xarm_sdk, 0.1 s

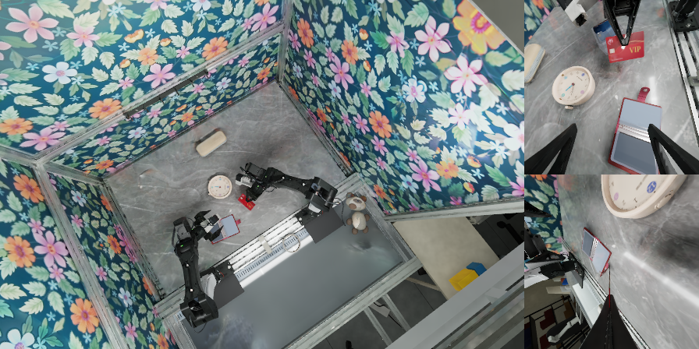R 219 -42 106, -15 70 -70, 24 -66 -72, 1. L 222 145 122, 17 -73 -66, -98 -11 -13, 94. Camera 51 -19 1388, 18 -12 -98, -54 -84 0
right.set_servo_cartesian([219.4, -41.6, 105.5, -134.2, -3.8, 16.1])
right.set_gripper_position(5)
left.set_servo_cartesian([222.5, 145.1, 122.4, -168.5, -47.9, -92.2])
left.set_gripper_position(843)

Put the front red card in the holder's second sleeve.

right.set_servo_cartesian([217.9, 3.2, 118.0, -123.2, -6.4, 9.1])
right.set_gripper_position(3)
left.set_servo_cartesian([186.6, 186.4, 117.1, -177.7, -43.2, -96.5])
left.set_gripper_position(850)
